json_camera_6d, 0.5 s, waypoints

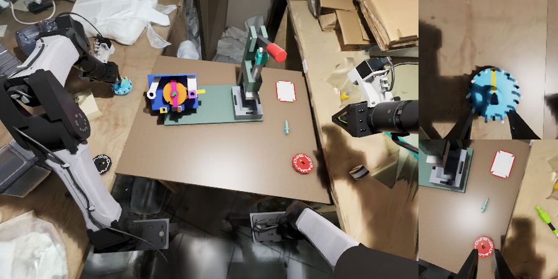R 325 -54 438, -13 -11 98, 97 -21 11, 19. L -366 -230 679, 2 1 100, 99 12 -2, 43. Camera 599, 1 -41 -91
{"right": {"position": [0.325, -0.054, 0.438], "rotation": [-0.193, -0.971, -0.138, 0.972, -0.208, 0.105], "gripper": 0.019}, "left": {"position": [-0.366, -0.230, 0.679], "rotation": [0.116, -0.993, 0.007, 0.993, 0.116, -0.022], "gripper": 0.043}}

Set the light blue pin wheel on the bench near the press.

{"right": {"position": [0.325, -0.054, 0.438], "rotation": [-0.192, -0.971, -0.140, 0.973, -0.207, 0.105], "gripper": 0.019}, "left": {"position": [-0.364, -0.225, 0.714], "rotation": [0.110, -0.994, 0.020, 0.994, 0.110, -0.020], "gripper": 0.043}}
